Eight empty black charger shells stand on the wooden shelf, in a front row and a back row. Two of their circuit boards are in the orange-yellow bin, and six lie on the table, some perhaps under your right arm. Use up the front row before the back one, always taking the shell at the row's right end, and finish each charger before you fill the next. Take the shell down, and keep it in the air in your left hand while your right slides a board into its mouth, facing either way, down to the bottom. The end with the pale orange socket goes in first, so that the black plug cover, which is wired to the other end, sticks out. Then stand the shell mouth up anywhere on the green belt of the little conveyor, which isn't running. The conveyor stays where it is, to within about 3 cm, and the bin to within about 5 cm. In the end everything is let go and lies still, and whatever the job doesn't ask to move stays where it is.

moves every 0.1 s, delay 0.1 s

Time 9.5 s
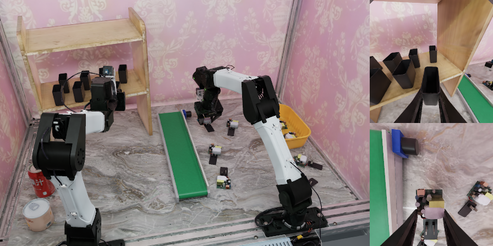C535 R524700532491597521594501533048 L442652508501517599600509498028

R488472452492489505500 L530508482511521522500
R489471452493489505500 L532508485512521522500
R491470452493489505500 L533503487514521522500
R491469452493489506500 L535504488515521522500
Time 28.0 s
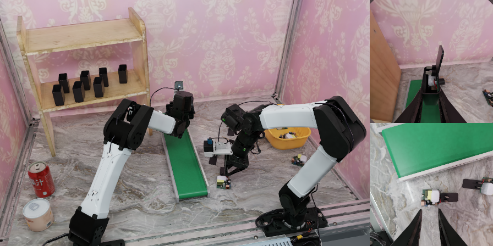C535 R539700461468595506507496600031 L496684541492523597600499509028

L491521509498494502500
L492518509499495503500
L492516509500495502500
L491517509500495502500
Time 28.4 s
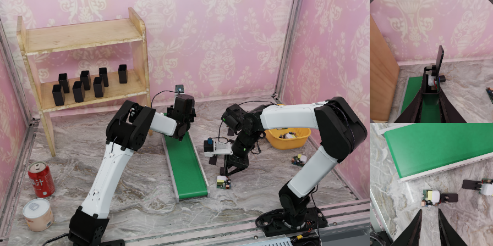C535 R539700461467594506506496600031 L497687542492524597600499509028

L490518509500495502500
L490514509500495502500
L490510508501495502500
L490507508501495502500
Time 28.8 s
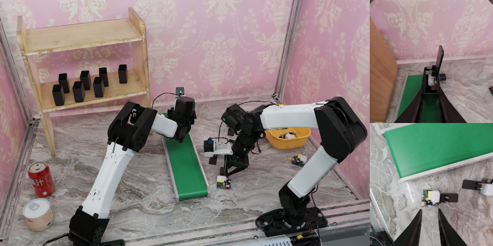C535 R539700461467594506506496600031 L497689542491525597600500509028

L490506507501495502500
L490507507501495502500
L490508507500495502500
L490508505500496502500
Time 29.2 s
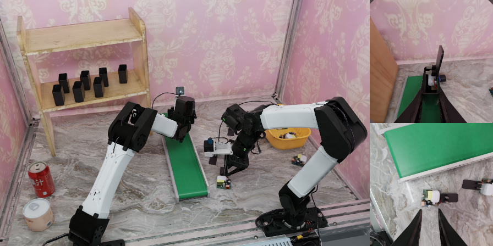C535 R539700461467594506507496600031 L496690544490524597599500510028

L492506503500497502500
L496502501
hold
hold
